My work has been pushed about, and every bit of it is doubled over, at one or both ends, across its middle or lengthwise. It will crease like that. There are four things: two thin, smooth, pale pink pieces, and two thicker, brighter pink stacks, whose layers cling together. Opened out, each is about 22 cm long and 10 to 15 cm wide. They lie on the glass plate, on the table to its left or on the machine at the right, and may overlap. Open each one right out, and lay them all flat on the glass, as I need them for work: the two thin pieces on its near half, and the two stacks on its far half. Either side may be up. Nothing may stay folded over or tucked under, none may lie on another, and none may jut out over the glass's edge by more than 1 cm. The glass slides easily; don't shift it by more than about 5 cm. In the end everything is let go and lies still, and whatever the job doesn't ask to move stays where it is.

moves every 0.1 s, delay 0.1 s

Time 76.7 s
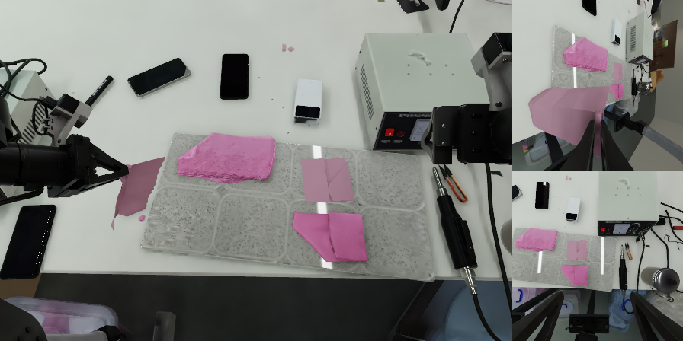C560 R572595317500587549600501499092 L450620320566569530573432498008

L522516501507498507493
L519520503507497512493
L516525506508495517493
L514527505507495518493
L514527507508494519493
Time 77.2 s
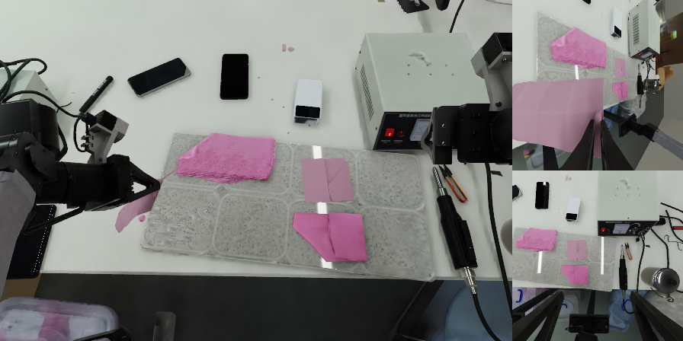C560 R572595317500587549600501499092 L463628316562572531577437492008

L512527511510493521493
L509525511510493519493
L511524512511492519493
L511523515512491520493
L509518516512491517493
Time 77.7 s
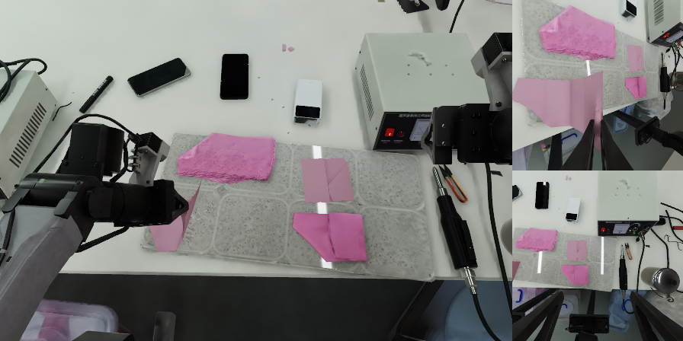C560 R572595317500587549600501499092 L473640312548582530588454487008

L510518517513490517493
L512519519514490518493
L510516517513490516493
L513518518512490516493
L514519519513489517493
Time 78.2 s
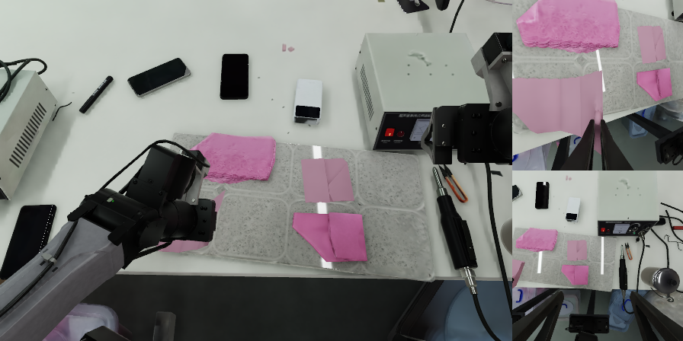C560 R572595317500587549600501499092 L483649310532589533594473482008

L513516517513490514493
L518514516513490512493
L521511517514489510493
L525512517513490509493
L529507518514491506493
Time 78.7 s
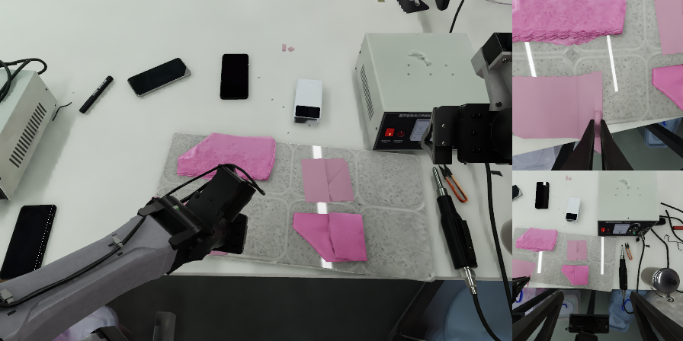C560 R572595317500587549600501499092 L491660308514593534598492481008

L529500523516490503493
L529496523516491501493
L524498521515492499493
L519498520514492498493
L515498519513492497493
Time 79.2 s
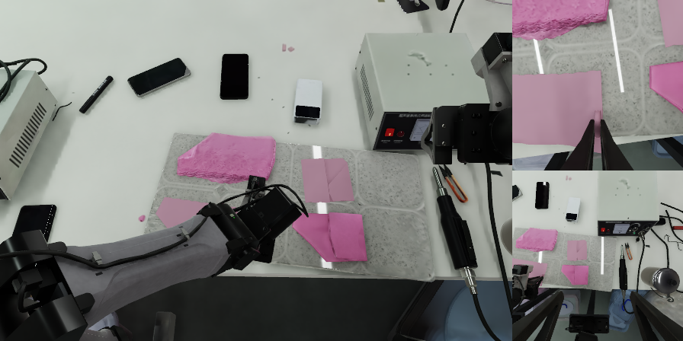C560 R572595317500587549600501499092 L501666307506593537598501482008

L513494519513493497493
L512493518512494496493
L512493518512495496493
L513495517512495497493
L513496516512495497493
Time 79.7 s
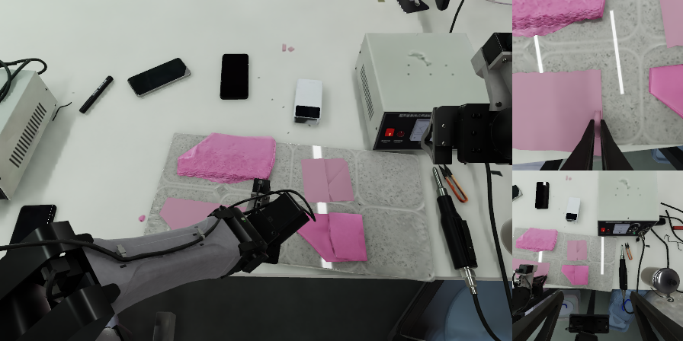C560 R572595317500587549600501499092 L503669308505592538599501484008

L514495516512495497493
L512493517512495497493
L510493516511495497493
L508493515510496497493
L507492514510496497493
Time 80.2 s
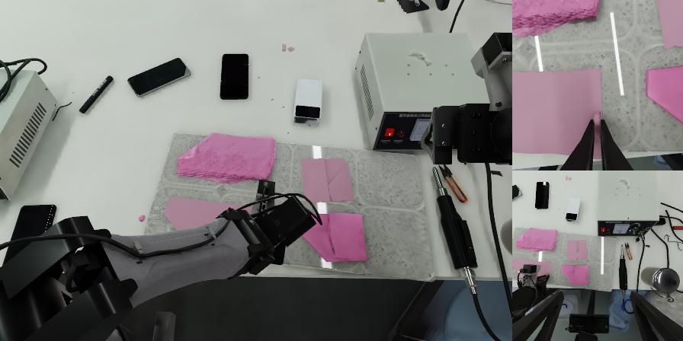C560 R572595317500587549600501499092 L505670308504592539599502485008

L507492514510496497493
L507492514510496497493
L506493513509496497493
L503494511507497498493
L501495507505498499493
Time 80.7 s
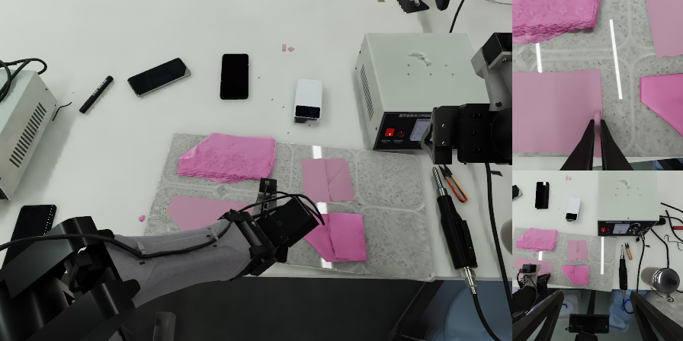C560 R572595317500587549600501499092 L507670310506590543599500486008

L499497504
L499499501
hold
L499500499
L499501498
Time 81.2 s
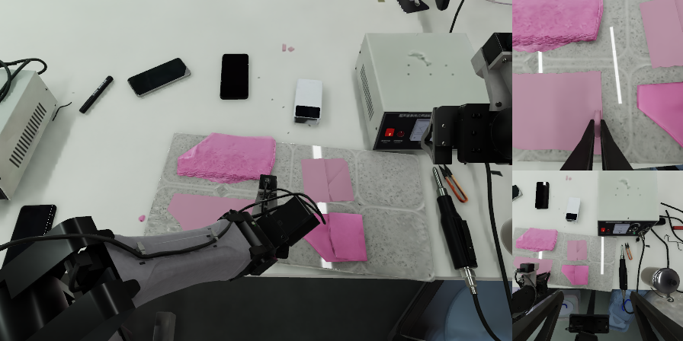C560 R572595317500587549600501499092 L507668312506588548599500488008

L499501498
L499501498
L499501498
L499501498
L499501498
L499501498
L499501498499500500527
L499501499499500500527
L499501499499500500520
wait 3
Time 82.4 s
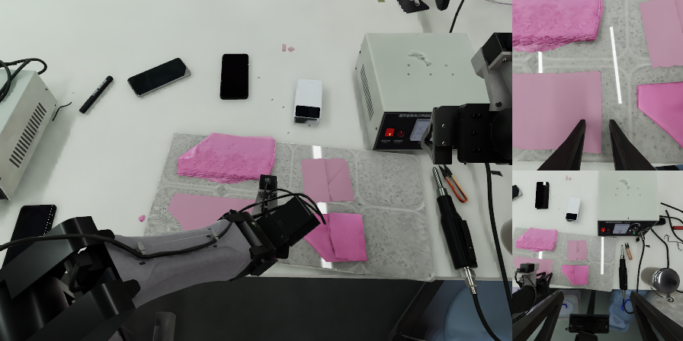C560 R572595317500587549600501499092 L508668312506588548599500488034

L499501499
hold
L499501499
hold
L499501499
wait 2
L499479499
L499458499
L510453510
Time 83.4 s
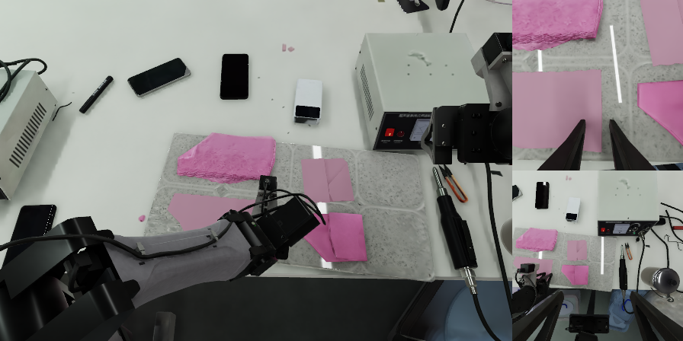C560 R572595317500587549600501499092 L507668311505588546599501488034

L524455524502498498500
L526470527
L523488528499496503500
L521499529497496505500
L520500528498496504500
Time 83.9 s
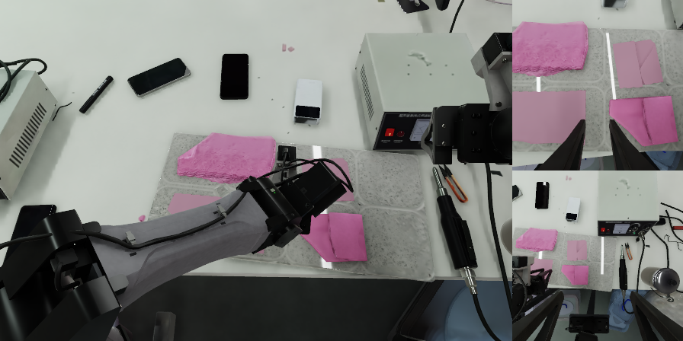C560 R572595317500587549600501499092 L516654318509587549599497489034

L522501531499495502500
L523504532500495502500
L524506532500495502500
L524509533500495502500
L523509532500494502500
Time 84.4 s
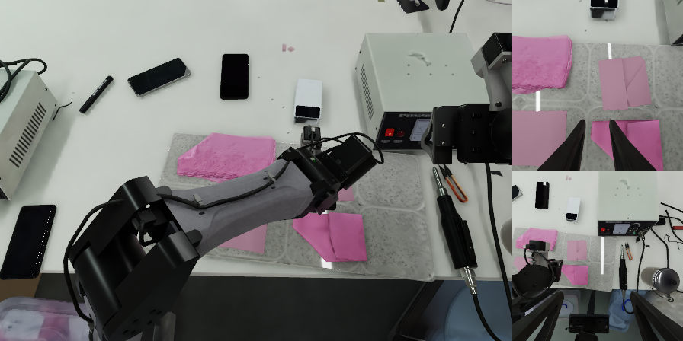C560 R572595317500587549600501499092 L529656330505588547600498492034

L521508532500494502500
L512507523500495502500
L507506519500496503500
L505506517500496503500
L508506519501496502500
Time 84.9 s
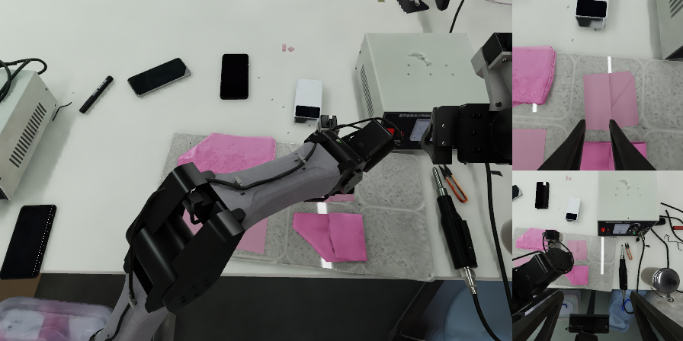C560 R572595317500587549600501499092 L538658338504588547600498495034

L506507518501496502500
L503507515500496503500
L502506514501496503500
L501505514501496503500
L500506513501497503500
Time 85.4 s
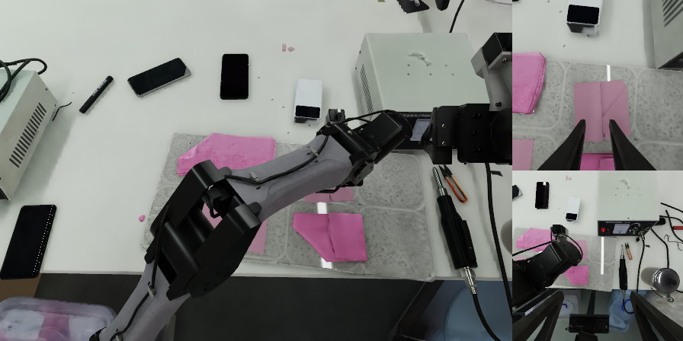C560 R572595317500587549600501499092 L543659342504588547600497497034

L500506513501497503500
L499506512501497503500
L498505510501497503500
L496505509501497503500
L495504508501497503500
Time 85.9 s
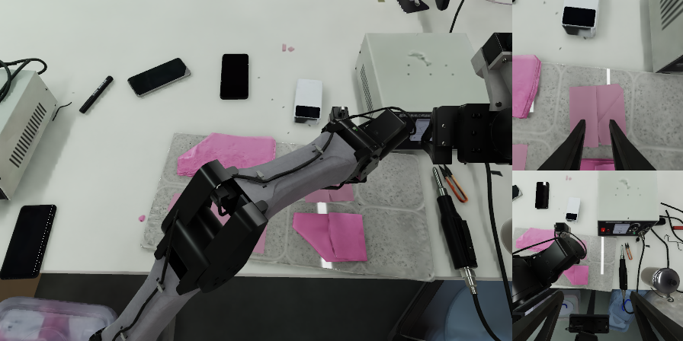C560 R572595317500587549600501499092 L545659344503588547600497497034

L495504508501497503500
L495505508501497503500
L495505508501497503500
L495505506501497502500
L496502504
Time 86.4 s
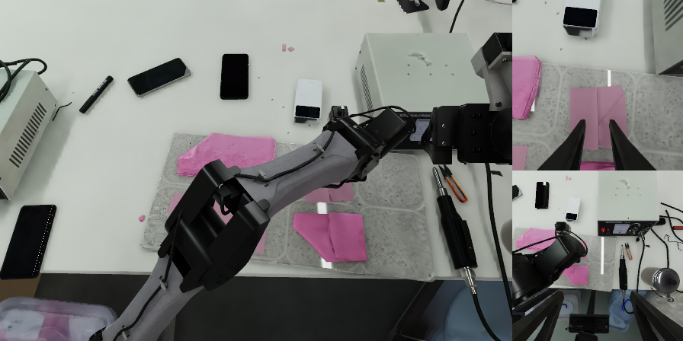C560 R572595317500587549600501499092 L544660345502589546600499499034

L498499502
hold
hold
hold
hold
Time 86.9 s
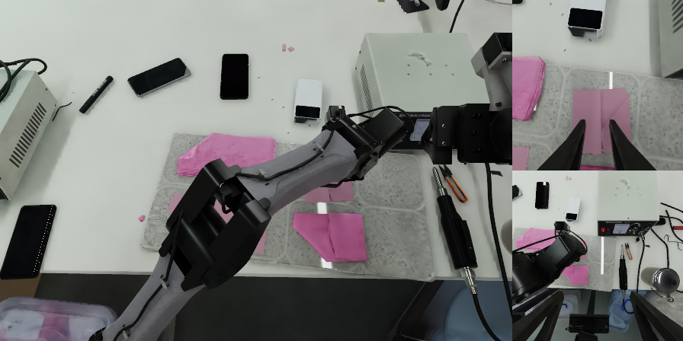C560 R572595317500587549600501499092 L543661346500588547600500500034

L501505500
L500511499
L500516499
L499519499
L499519499
L501515500
L501514501
L501515501
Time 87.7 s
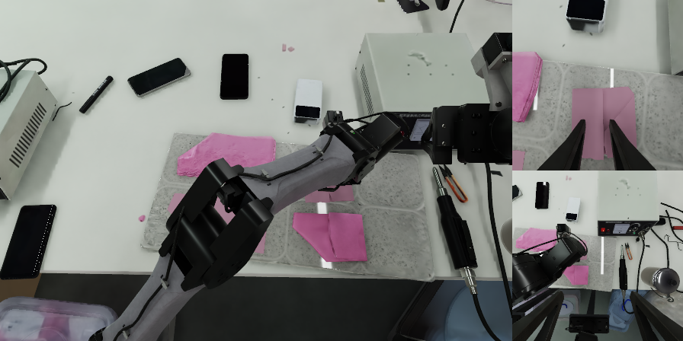C560 R572595317500587549600501499092 L542664346499588547600501501034

L500518500
L500518500
L501515500
L501512501
L500510500
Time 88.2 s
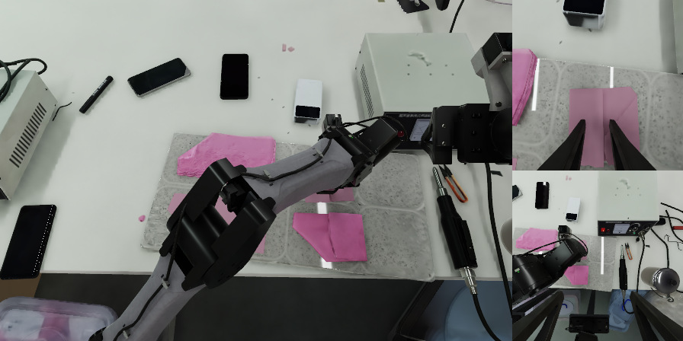C560 R572595317500587549600501499092 L543667346499588547600500501034

L500509500
L500509500
L500509500
L500507500
L500505500
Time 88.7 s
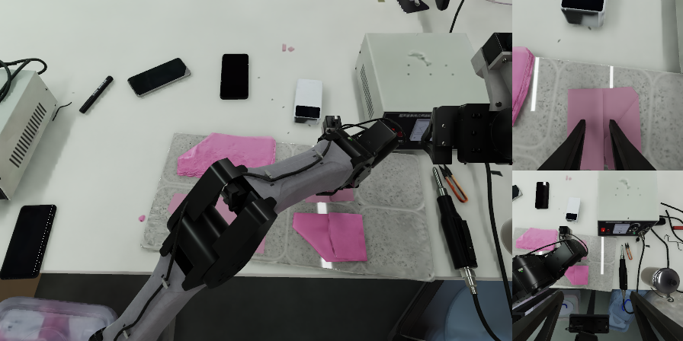C560 R572595317500587549600501499092 L543668346500588547600500500034

L500502500
hold
hold
hold
L500499500500500501467
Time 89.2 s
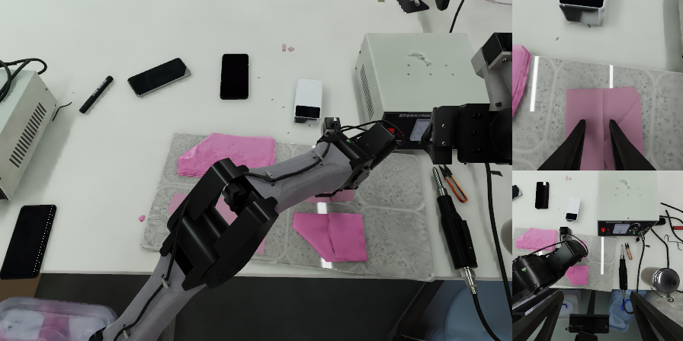C560 R572595317500587549600501499092 L543669346500588547600500501034

L500499500500501501467
L500499500500501501487
L500499500500500500493
L500499500500500500493
L500500499500500500493
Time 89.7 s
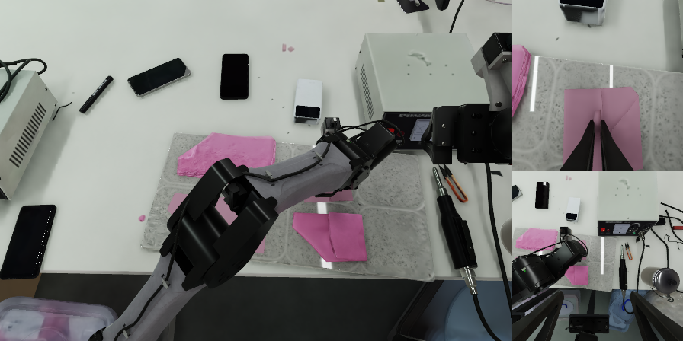C560 R572595317500587549600501499092 L543669346500588547600500501008

L500499500
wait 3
L505479500500500493493
L509459500501500485493
L514439500501500478493
L518420500502500472493
L519427501503501475493
L522430500504501474493
L525436498503502473493
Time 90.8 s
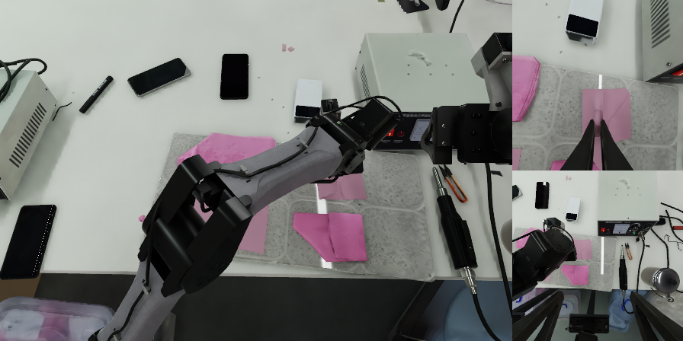C560 R572595317500587549600501499092 L545654347515587548598482502008

L527435497504502470493
L528428497506502467493
L523424495508503467493
L519422493509504467493
L506425488509505472493
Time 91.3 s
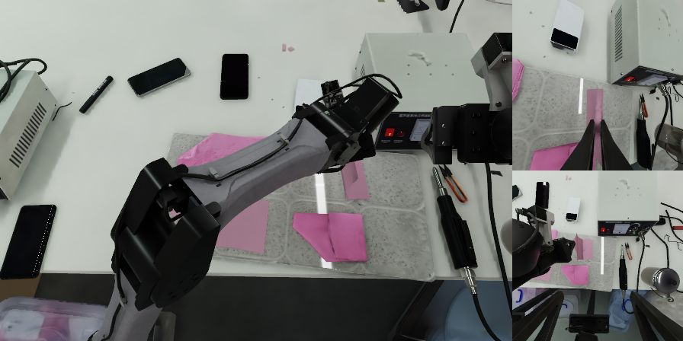C560 R572595317500587549600501499092 L550639345536579550591458501008

L496426484510506476493
L487429479510507480493
L481430476511507481493
L478438474510508484493
L477446473510508486493
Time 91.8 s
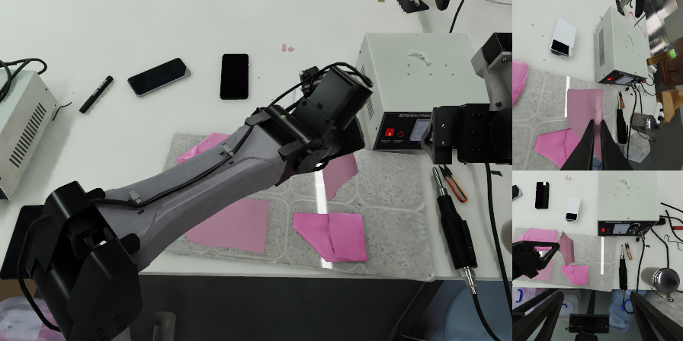C560 R572595317500587549600501499092 L542622339550568553582442497008

L487457480509508488493
L485466478507508490493
L482472476506508492493
L484475478506508493493
L481472476506508492493
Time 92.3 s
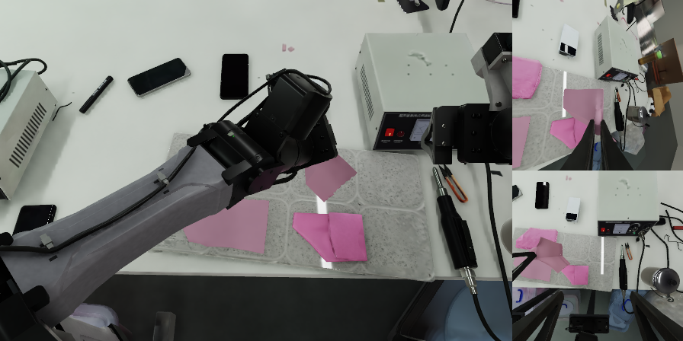C560 R572595317500587549600501499092 L531617332555564553578438494008

L479474474506508493493
L483478477505508493493
L481478475506508493493
L478480472505508494493
L482483474504508495493
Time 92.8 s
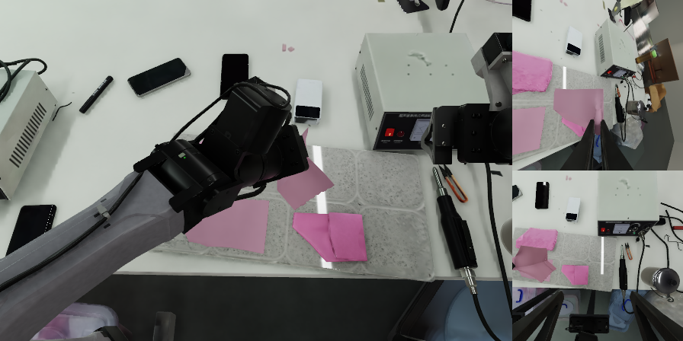C560 R572595317500587549600501499092 L521614325558562553577437491008

L481481474504508495493
L482485474504508496493
L480492472502508497493
L487491477502508497493
L491490480502508497493
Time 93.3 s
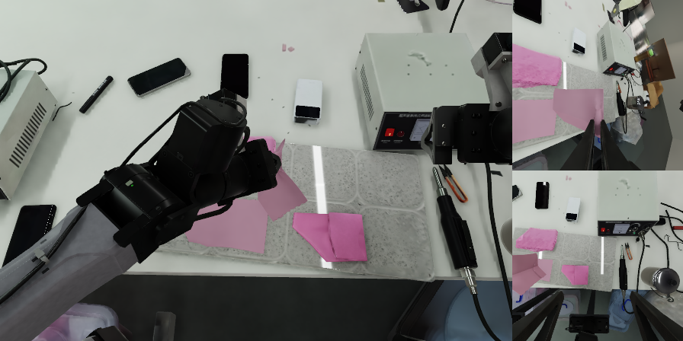C560 R572595317500587549600501499092 L511612319560560553575435489008

L493491481502508497493
L492492480502507497493
L493491481503507497493
L495490482503507496493
L495491484503507497493
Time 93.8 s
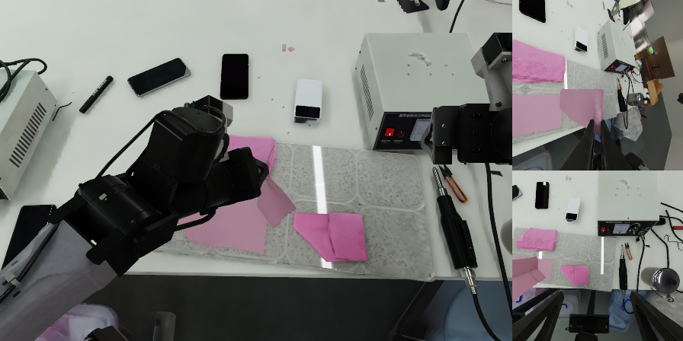C560 R572595317500587549600501499092 L506612316560560552575435487008

L496491484502507497493
L496491484502507497493
L498491485502507496493
L500491486503506496493
L502491488503506496493
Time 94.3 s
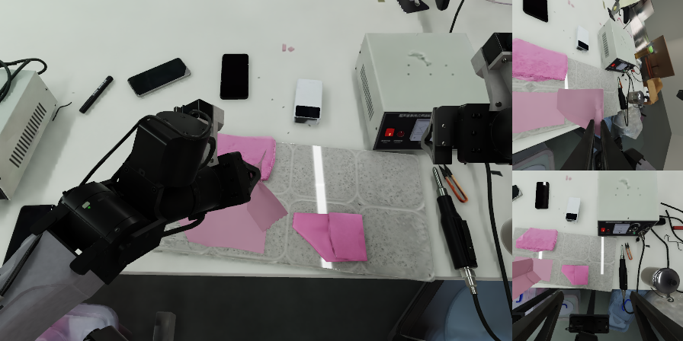C560 R572595317500587549600501499092 L503612314561561551575435487008

L503491489503506497493
L504490490503506497493
L504490490503506497493
L503491491503505497493
L503494494502504498493
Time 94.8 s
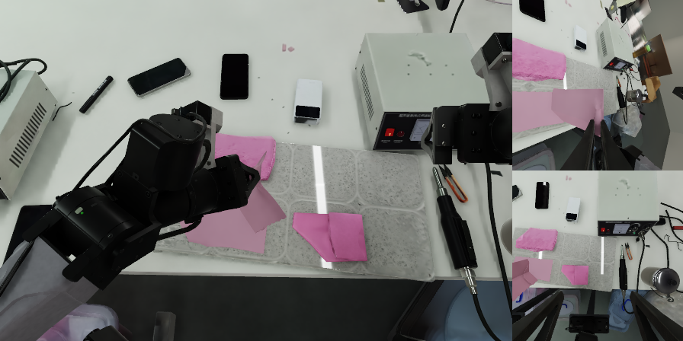C560 R572595317500587549600501499092 L503611312563559551574434484008

L502498497
L502500500
hold
hold
hold
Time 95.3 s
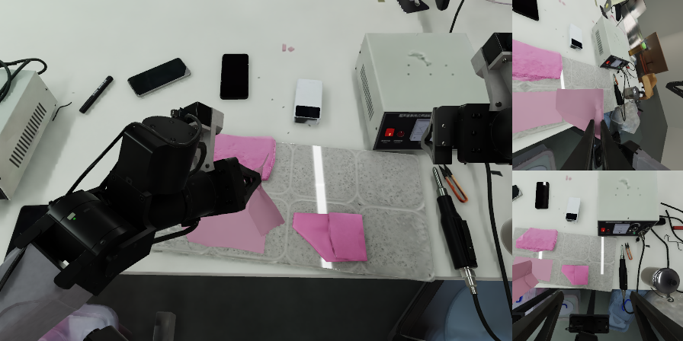C560 R572595317500587549600501499092 L504610311565558549572434481008

hold
hold
hold
hold
hold
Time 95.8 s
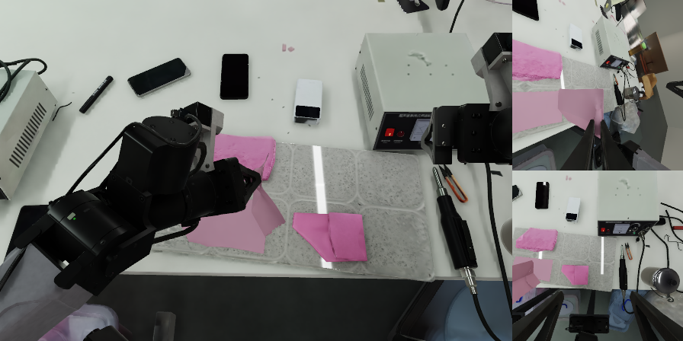C560 R572595317500587549600501499092 L504610311565558549572434481008

hold
hold
hold
hold
hold
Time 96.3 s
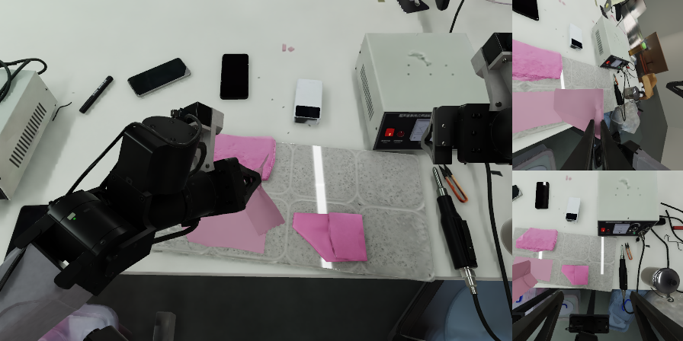C560 R572595317500587549600501499092 L504610311565558549572434481008

hold
hold
hold
hold
hold
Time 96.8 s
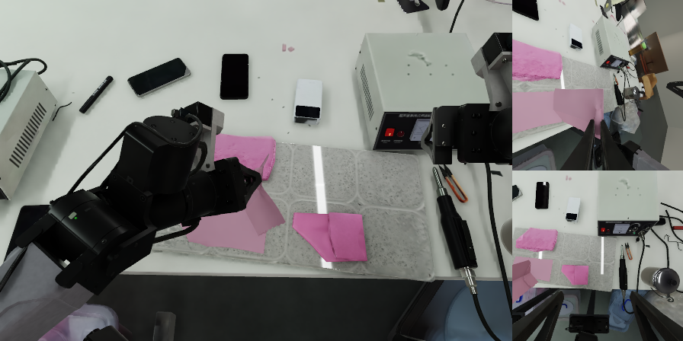C560 R572595317500587549600501499092 L504610311565558549572434481008

hold
hold
hold
hold
hold
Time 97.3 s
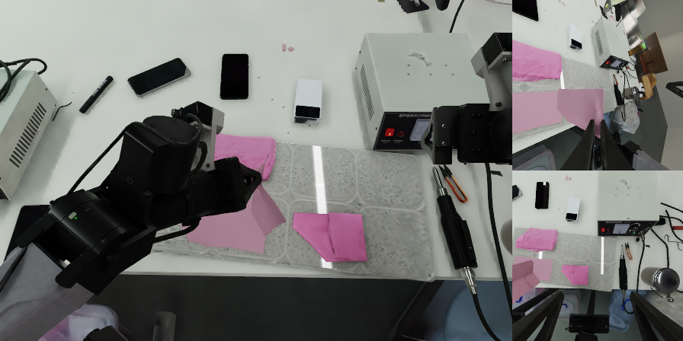C560 R572595317500587549600501499092 L504610311565557549572434481008

hold
hold
hold
hold
hold
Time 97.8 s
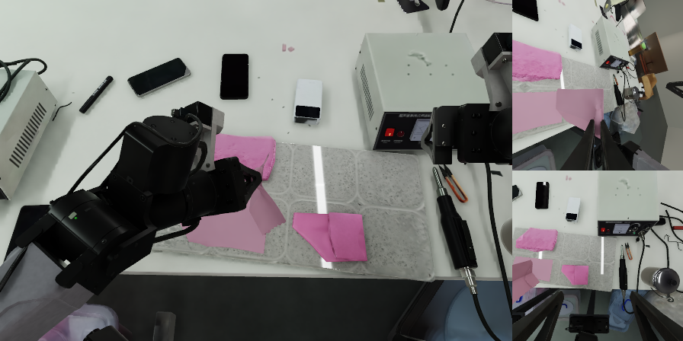C560 R572595317500587549600501499092 L504610311565557549572434481008

hold
hold
hold
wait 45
R494514499499500500490
R487527498498501500490
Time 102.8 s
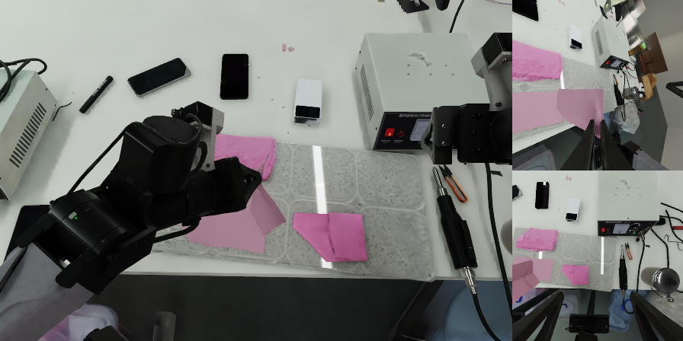C560 R572595317500587549600501499092 L504610311565557549572434481008

R482538496497501500494
R487524499
R491520502503504498490
R490523503504505498490
R486533501502504498495
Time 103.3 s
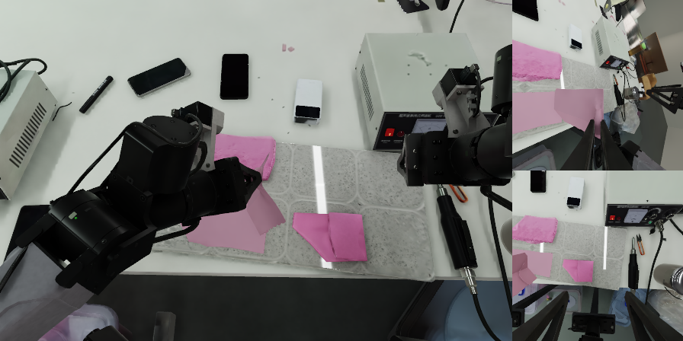C560 R565609315497591542600502501076 L504610311565557549572434481008

R491523502502504499500
R492522504503505499490
R490524505503505498490
R485533501502505498494
R490523502502505499500
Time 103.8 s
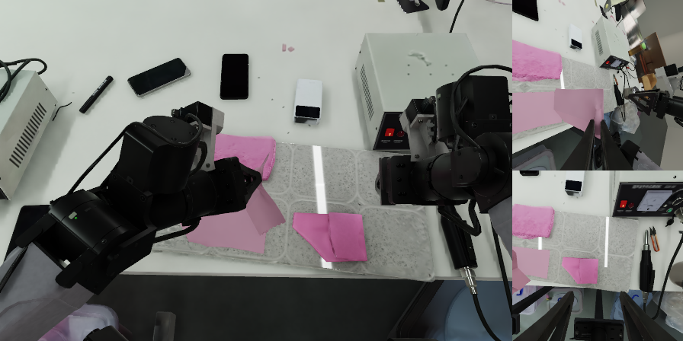C560 R559623314498592538600502500064 L504610311565557549572434481008

R492523503503506499490
R491524504504505499490
R486534501502504499494
R490524502502504499500
R490523504503505499490
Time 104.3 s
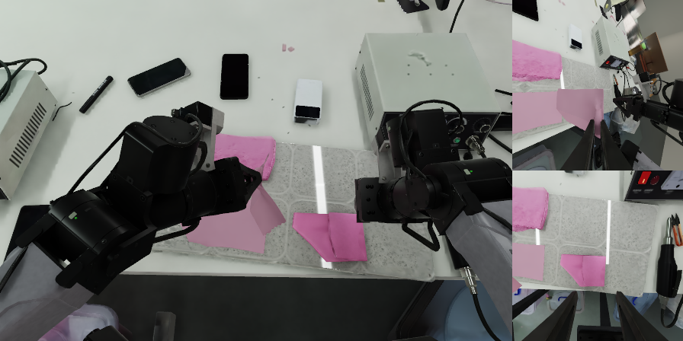C560 R553636312498594534600502499054 L504610311565557549572434481008

R489526506503505499490
R486535502501505498494
R490529502500505498500
R492525505501505498490
R494521506502505499490
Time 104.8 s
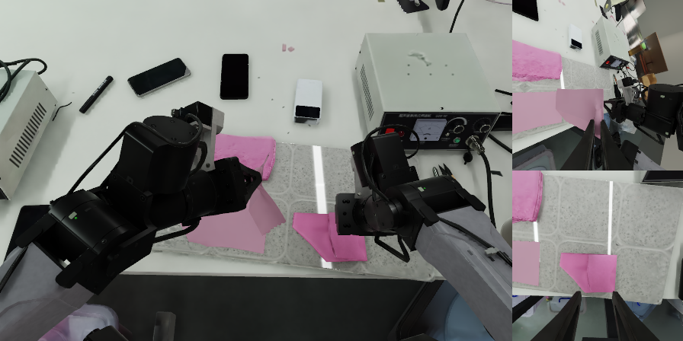C560 R547647311499594533600502498041 L504610311565557549572434481008

R494522503501504499495
R495520502500504498500
R496516502501503498500
R498514502501503498500
R499513501501503498500
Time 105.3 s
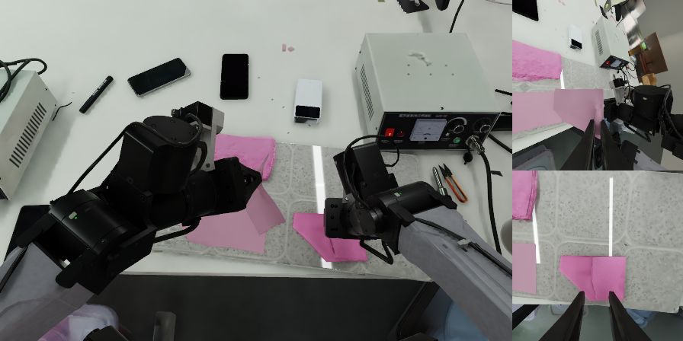C560 R544654312499594533600502496034 L504610311565557549572434481008

R500513501500503498500
R499513500500502498500
R500513499500502497500
R500511499500502497500
R502508499500502497500
